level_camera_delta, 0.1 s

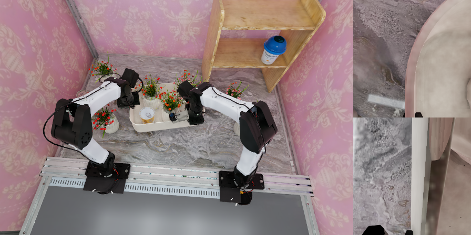R 86 808 429, -5 100 3, -19 -4 98, 5. L -221 813 529, -5 96 29, 98 -1 19, 5. Camera 902, 1 87 49, 100 -1 0

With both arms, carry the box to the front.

R505469485521507499495 L509476493512505500495
